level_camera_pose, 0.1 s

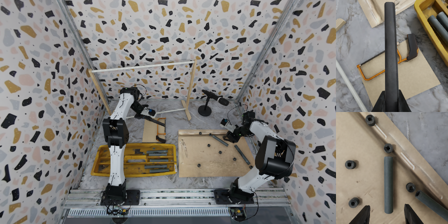R 399 803 461, -33 91 26, 65 2 76, 43. L -110 737 551, 56 82 -9, -43 19 -88, 14. Camera 894, 1 77 64, 100 -1 0
R600701365467591526565502576043 L472684388556582491457519412014

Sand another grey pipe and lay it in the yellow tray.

R599706366468591526565501576044 L472684388556582491457519412000
